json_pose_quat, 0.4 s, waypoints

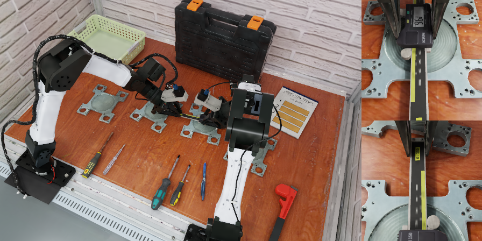R 392 -106 26, -9 70 -71, 99 13 1, 37. L 376 -5 24, 10 -77 -63, -99 -13 -1, 16. Camera -236 -295 882, 55 25 -80, 42 -91 0
{"right": {"position": [0.392, -0.106, 0.026], "rotation": [0.286, -0.607, -0.696, -0.256], "gripper": 0.037}, "left": {"position": [0.376, -0.005, 0.024], "rotation": [0.280, 0.679, -0.597, 0.323], "gripper": 0.016}}

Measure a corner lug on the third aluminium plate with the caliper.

{"right": {"position": [0.388, -0.109, 0.019], "rotation": [0.290, -0.609, -0.694, -0.254], "gripper": 0.021}, "left": {"position": [0.372, -0.002, 0.017], "rotation": [0.283, 0.679, -0.597, 0.320], "gripper": 0.000}}
